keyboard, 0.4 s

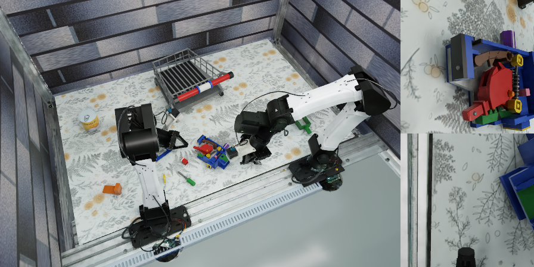R 162 879 528, -27 96 -11, -43 -2 90, 11. L -59 905 610, 80 59 11, 55 -65 -51, 0. Camera 955, 0 81 59, 100 0 0

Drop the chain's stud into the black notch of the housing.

R> a8 r52 w27 q4 l1 x5
